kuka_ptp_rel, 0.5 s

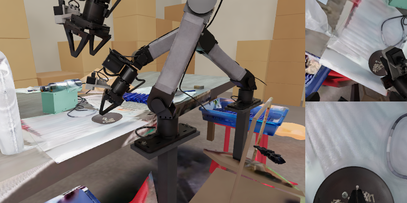R joints 63 142 117 -26 -1 -1, 280 312 41, 27 56 -78, 90 -43 0, 1. L joints 35 67 81 -79 1 -1, 199 391 261, 34 23 -91, 58 -82 1, 92. Camera -369 628 267, 73 -63 -27, -66 -75 -2

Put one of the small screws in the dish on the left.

R: PTP_REL {A1 -0.33, A2 0.08, A3 0.01, A4 0.07, A5 -0.19, A6 -0.24}
R: GRIP(0.0)
